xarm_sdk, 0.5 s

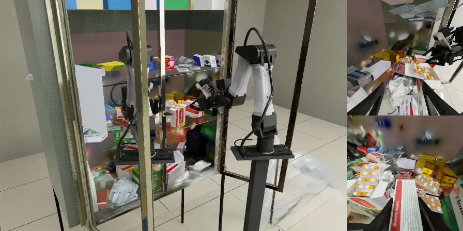R 359 -4 93, 62 73 -29, 76 -64 0, 47. L 311 186 124, 73 -68 -6, -68 -73 1, 70. Camera -898 190 525, 93 -7 -36, -7 -100 0
right.set_servo_cartesian([359.3, -4.2, 92.9, 179.7, -73.3, 50.1])
right.set_gripper_position(432)
left.set_servo_cartesian([310.9, 185.9, 123.9, 167.3, -86.3, -30.1])
left.set_gripper_position(649)

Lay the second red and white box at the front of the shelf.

right.set_servo_cartesian([350.9, 1.5, 52.3, 182.3, -68.7, 47.9])
right.set_gripper_position(410)
left.set_servo_cartesian([310.7, 185.8, 124.0, 168.3, -86.3, -31.0])
